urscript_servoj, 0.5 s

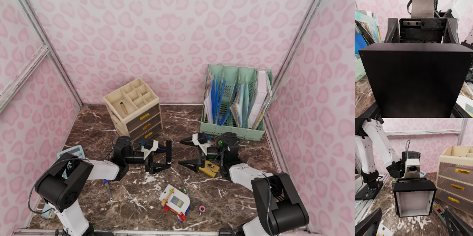R joints 15 89 36 47 -72 -2, 284 -65 225, 5 100 -3, 100 -6 -6, 95. L joints -26 103 40 54 63 6, 286 -1 170, 2 -100 -8, -100 -2 5, 77. Camera -103 -57 912, 63 2 -77, 1 -100 -1
servoj([0.2693, 1.5478, 0.6282, 0.8260, -1.2564, -0.0362]) # right
rq_move(3) # right
servoj([-0.4465, 1.8044, 0.6911, 0.9439, 1.0939, 0.1014]) # left
rq_move(50) # left

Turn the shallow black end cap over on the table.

servoj([0.3350, 1.6001, 0.6376, 1.0517, -1.2334, 0.0562]) # right
rq_move(1) # right
servoj([-0.4416, 1.7840, 0.6749, 1.0369, 1.1247, 0.0891]) # left
rq_move(89) # left
